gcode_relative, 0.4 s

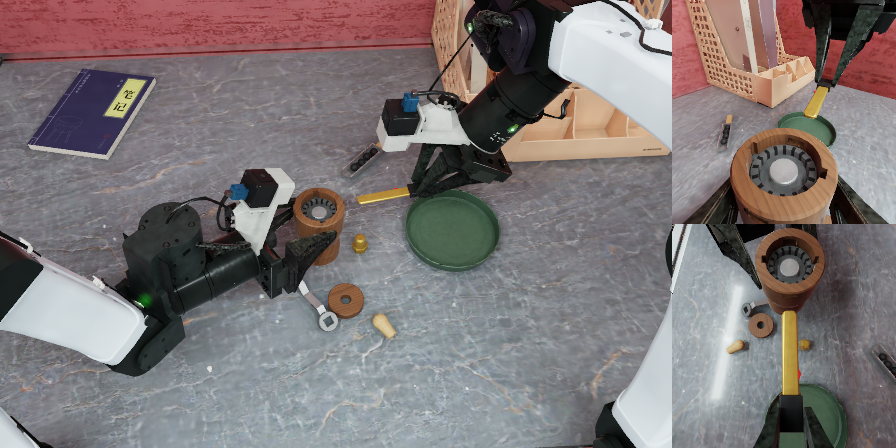R 308 -121 166, -9 54 -83, 99 16 0, 15. L 284 12 132, 54 -83 -14, -84 -55 5, 60. Camera -117 4 714, 56 -3 -83, -5 -100 0

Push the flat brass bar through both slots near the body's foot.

T1 G91 G1 X1.0 Y7.0 Z-5.9 A1.7 B1.1 C0.0 S0.0
T2 G91 G1 X0.0 Y0.0 Z0.0 A0.0 B0.0 C0.0 S18.6
